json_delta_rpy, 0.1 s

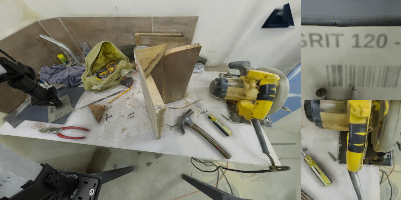R 279 -356 314, 46 1 -89, 0 -100 -1, 93. L 318 572 23, 0 -1 -100, 65 -76 1, 14. Camera 112 12 457, 53 11 -84, 11 -99 -6

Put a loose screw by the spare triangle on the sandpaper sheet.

{"left": {"position": {"x": -0.7, "y": -1.2, "z": 8.7}, "rotation": {"roll": 0.0, "pitch": 0.0, "yaw": -0.6}, "grip": 0.16}}
